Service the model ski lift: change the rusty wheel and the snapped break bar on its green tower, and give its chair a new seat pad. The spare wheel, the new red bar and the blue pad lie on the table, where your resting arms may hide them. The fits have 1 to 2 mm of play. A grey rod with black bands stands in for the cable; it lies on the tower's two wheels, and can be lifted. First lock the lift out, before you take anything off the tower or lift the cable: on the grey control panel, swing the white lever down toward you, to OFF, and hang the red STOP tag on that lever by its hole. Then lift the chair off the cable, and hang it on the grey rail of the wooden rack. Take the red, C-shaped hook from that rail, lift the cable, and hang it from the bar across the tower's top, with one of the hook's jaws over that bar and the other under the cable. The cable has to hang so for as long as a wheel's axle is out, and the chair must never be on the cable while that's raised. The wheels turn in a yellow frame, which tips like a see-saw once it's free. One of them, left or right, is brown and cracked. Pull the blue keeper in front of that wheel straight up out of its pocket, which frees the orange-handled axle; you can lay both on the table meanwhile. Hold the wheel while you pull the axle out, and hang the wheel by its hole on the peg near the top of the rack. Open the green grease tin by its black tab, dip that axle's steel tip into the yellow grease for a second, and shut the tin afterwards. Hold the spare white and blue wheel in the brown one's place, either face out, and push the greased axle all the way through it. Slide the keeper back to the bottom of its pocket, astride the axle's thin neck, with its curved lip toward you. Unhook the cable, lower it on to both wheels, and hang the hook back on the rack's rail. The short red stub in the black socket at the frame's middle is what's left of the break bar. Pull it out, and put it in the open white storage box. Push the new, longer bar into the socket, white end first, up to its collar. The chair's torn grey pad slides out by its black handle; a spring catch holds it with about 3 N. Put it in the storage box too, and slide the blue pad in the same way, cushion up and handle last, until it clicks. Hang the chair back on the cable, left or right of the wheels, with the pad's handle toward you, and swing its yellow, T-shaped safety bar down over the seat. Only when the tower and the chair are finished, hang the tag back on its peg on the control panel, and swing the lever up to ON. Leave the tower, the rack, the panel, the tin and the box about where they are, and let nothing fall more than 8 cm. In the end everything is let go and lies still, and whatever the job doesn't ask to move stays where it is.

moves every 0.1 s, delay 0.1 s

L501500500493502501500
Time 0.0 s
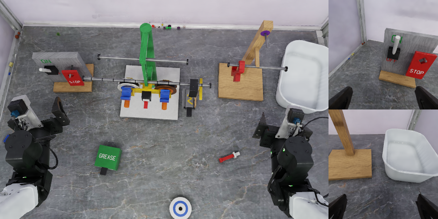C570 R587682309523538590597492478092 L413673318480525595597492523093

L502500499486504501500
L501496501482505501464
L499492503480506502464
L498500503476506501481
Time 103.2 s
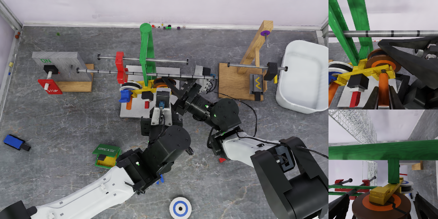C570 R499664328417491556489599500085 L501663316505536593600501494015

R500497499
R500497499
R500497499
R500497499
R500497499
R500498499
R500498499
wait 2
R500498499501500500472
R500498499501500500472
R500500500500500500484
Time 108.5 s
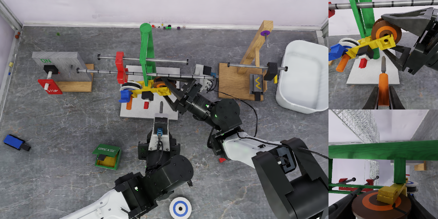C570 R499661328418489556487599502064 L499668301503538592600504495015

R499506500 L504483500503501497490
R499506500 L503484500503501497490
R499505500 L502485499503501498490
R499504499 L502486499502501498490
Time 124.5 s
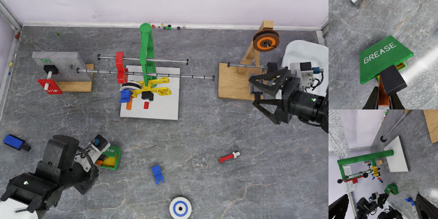C570 R553651310428550549539587469088 L452691276525592531576501435015

R474533439485503486500 L499506495
R476534439485503486500 L499502494
R477536440484503485500 L499502494
R478536441484504484500 L499502494
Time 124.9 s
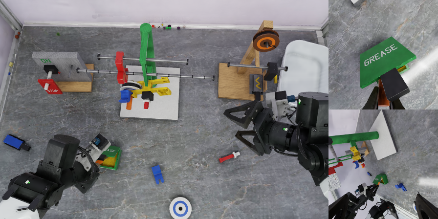C570 R541659292434564539551576460088 L452691276525591532576502435015

R479538441484504483500 L499502494
R481539441483504482500 L499503494
R482543442482504480500 L499503494
R483547444480503479500 L499502494
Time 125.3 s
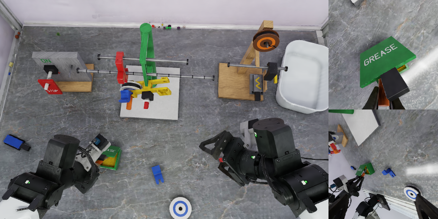C570 R528668273443579525564561452088 L452691276525591532576501435015

R483546446480502478500 L499502494
R483545449480502477500 L499502494
R486547449480500475500 L499503494
R486545452480498474500 L499503494
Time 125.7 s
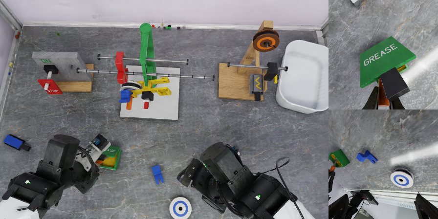C570 R517682255460592502578535448088 L452691276525591532576501435015

R490542462481498476500 L499502494
R495539469482498477500 L499502494
R503529481487498483500 L499502494
R507519487490497487500 L499503494
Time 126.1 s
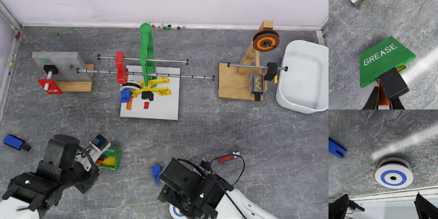C570 R510695246480596483585509449088 L452691276525591532576502435015

R510508492494498492500 L499503495
R511503493496499494500 L499502495
R513502494498500495500 L499502495
R514503496499502494500 L499502495
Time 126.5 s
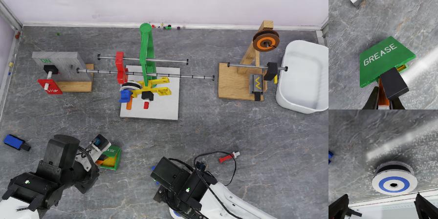C570 R510696246483597481586505449088 L452691276525592531576502435015

R514503496499502494500 L499503495
R513503495498501494500 L499503495
R513503495498501494500 L499503495
R513503495498501494500 L499503495
R513503495498501494500 L499502495
R513503495498501494500 L499503495
R513503495498501494500 L499503495
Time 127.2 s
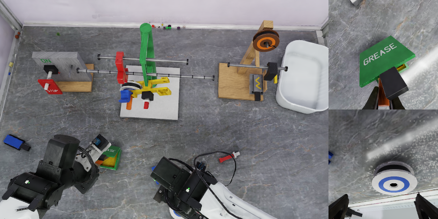C570 R510696245483597481585505448088 L452691276525592531576502435015

R512502496499501495500 L499503496
R511502496499500496500 L499503496
R511502496499500496500 L499502496
R511502496499500496500 L499502496
R511502496499500496500 L499503496
R511502496499500496500 L499502496
R511502496499500496500 L499502496
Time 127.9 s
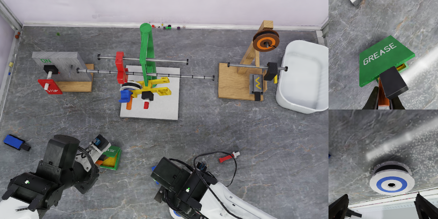C570 R511696245484597480585504448088 L452691276525592531575502434015

R510502496499500496500 L499503496
R508502497499500497500 L500503496
R506501498 L499502496
R504501499 L499503496
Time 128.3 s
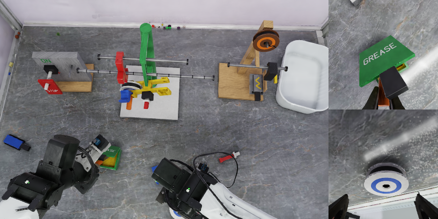C570 R512697245486597480585501448088 L452691276525592531575502434015

R503501499 L499503496
R503501499 L500502496
R503501499 L499502496
R503501499 L499502496
R503501499 L499502496
R502500499 L499502496
L500502496
L500502496
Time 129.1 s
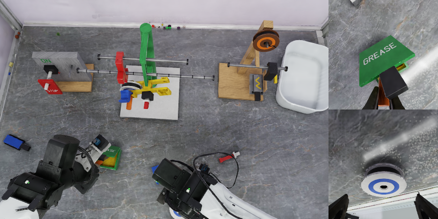C570 R513697244487597479585500448088 L452691275525592531575502434015

L500502497
L500502497
L500502498
L500502498
R500508501 L500502498
R500516502501500502500 L500502497
R500520503 L500502497
R498520505 L500502498
R496518506501500502500 L500502498
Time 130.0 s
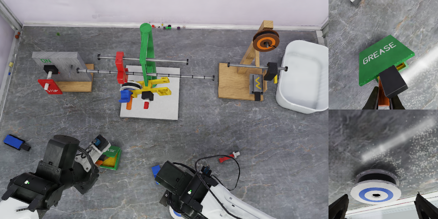C570 R515701243488597479585499448088 L452691275525592531575502434015

R497518506500501501500 L500502498
R498514505 L500502498
R497510504 L500502498
R497507504501500501470 L499494492
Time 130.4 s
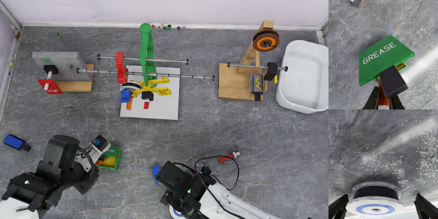C570 R515704243488597478585499447088 L452691275525592531575502434015

R497507504501500501470 L498486487498499501490
R501492508504499499483 L498479485
R504476512508498497495 L500475489499499501490
R504466524518494495494 L500473489501499500490
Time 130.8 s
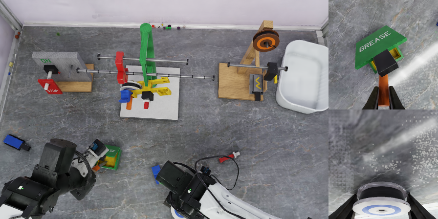C570 R516703244489597480585498447064 L450687270524593527576500435015

R501459534526490495494 L500474486502500500490
R498461544534489496504 L497482476504499497490
R498466547537488495500 L495488468505498494490
R502473549539489493500 L488491470510490492490
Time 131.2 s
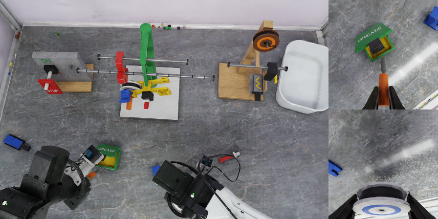C570 R517693254495600506589507456064 L449680264526591531576501435015

R502475551540489492500 L483493474513483491490
R498474553542489494500 L493475492519480491490
R497474553543489495500 L504457508524480491490
R496475553543489495500 L516449520525481489504
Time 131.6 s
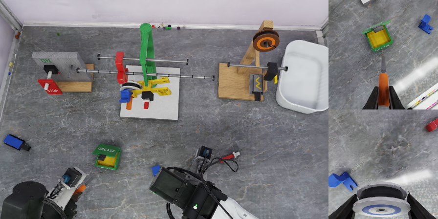C570 R520689265503592539595510469064 L447675256531582548582503443015

R494474553544490496500 L519441529528477485490
R496476553542492497500 L524448539529475482495
R499477551541494497500 L530457545529475480495
R498482547537494497500 L527468553527474481495
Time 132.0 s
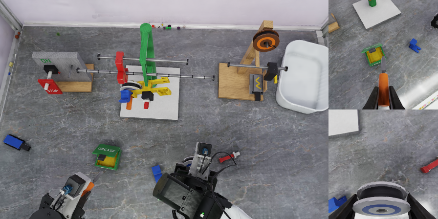C570 R523689276506574567598507484064 L457664259534568565587505450015

R497486543534495497500 L524478558526473481490
R496485539531496498500 L515486557524475485490
R495485536528497499500 L511490555522479488490
R495483532526497501500 L505491545518483490490
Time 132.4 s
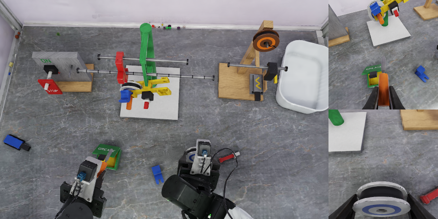C570 R527691285506556583600501493064 L462668273522557579595507469015

R495482530525498503500 L501493536515486491490
R497486525522498503500 L502487523513490492490
R498490522520499503500 L502483516511493492490
R497496518516500504500 L504476512510496492490
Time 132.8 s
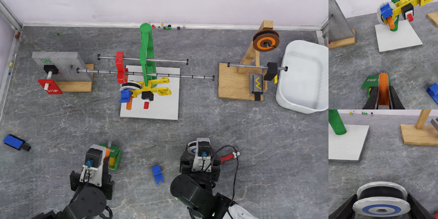C570 R529693290504543590600496497064 L463671280516552584597507478015

R496501515513501505500 L506474510508498492490
R496503511510501505500 L505476509507498493490
R497505509507502505500 L505476509507498493490
R497500507506502505500 L505478508507498494490
